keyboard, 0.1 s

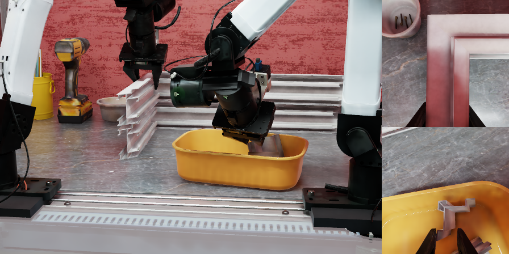R 118 279 1032, 31 68 66, 89 4 -45, 23. L -103 220 1312, 3 89 45, 99 3 -12, 37. Camera 351, 0 24 97, 100 0 0

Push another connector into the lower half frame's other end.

R> x1 L> x37
